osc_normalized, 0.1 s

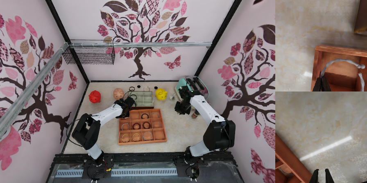R 285 -276 133, 8 1 -100, -45 -89 -5, 12. L 306 170 75, 34 21 -92, 16 -97 -16, 4. Camera -123 47 883, 64 -1 -77, -1 -100 0

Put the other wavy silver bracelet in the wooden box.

[0.000, 0.000, 0.000, 0.000, 0.000, 0.000, 0.76, 0.001, 0.000, -0.026, 0.000, 0.000, 0.000, 1.00]
